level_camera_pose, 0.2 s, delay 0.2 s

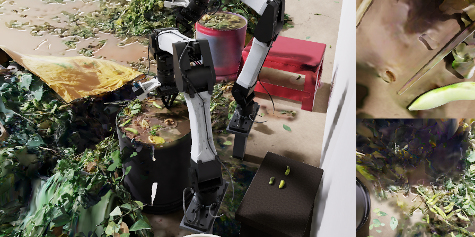R 18 544 1286, -44 88 18, 38 0 93, 95. L -40 717 1048, 2 100 -4, -34 4 94, 23. Camera 1048, 0 60 80, 100 0 0
R504636571456588518538500593095 L490679512502600496466504594023

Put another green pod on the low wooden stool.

L490679512500600499467501594007
